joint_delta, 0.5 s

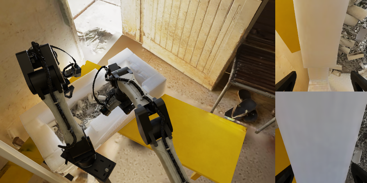R joints 56 158 141 -70 -4 -106, 290 233 132, -2 9 -100, 31 95 7, 94. L joints 55 120 81 -53 2 74, 220 510 167, 1 -5 -100, -34 -94 5, 93. Camera -98 -62 982, 49 26 -83, 47 -88 0

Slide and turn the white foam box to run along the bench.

L492483501513507485501
